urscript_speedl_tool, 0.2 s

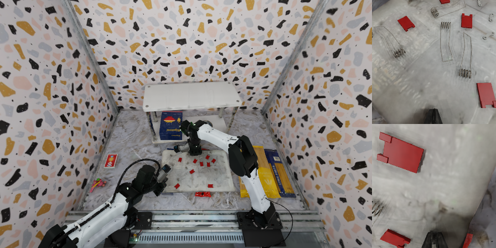R 55 808 462, -3 100 0, -15 -1 99, 5. L -94 805 305, 54 69 48, 67 0 -75, 0. Camera 864, 1 76 65, 100 -1 0

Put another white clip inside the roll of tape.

speedl(in_tool([0.032, 0.090, -0.227, -0.72, 0.40, 0.24]), a=5) # right
rq_move(254) # right
speedl(in_tool([0.000, 0.000, 0.000, 0.00, 0.00, 0.00]), a=5) # left
rq_move(255) # left
